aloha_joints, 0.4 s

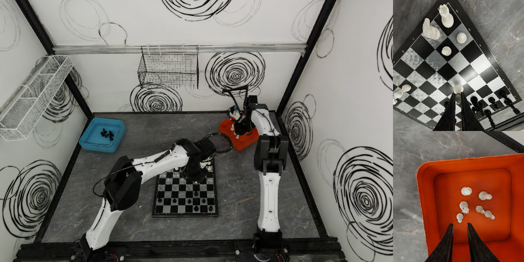R joints -3 143 129 -59 -10 -31, 551 -301 60, 30 17 -94, 49 -87 -1, 23. L joints -52 128 108 -62 -1 -12, 287 -65 63, 9 -9 -99, -66 -75 0, 10. Camera -135 -55 896, 64 -2 -77, -2 -100 0
[-0.912, 2.239, 1.882, -1.081, -0.016, -0.201, 0.11, -0.049, 2.491, 2.250, -1.038, -0.181, -0.532, 0.25]

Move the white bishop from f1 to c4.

[-0.911, 2.199, 1.869, -1.068, -0.028, -0.208, 0.06, -0.049, 2.491, 2.250, -1.038, -0.181, -0.532, 0.26]
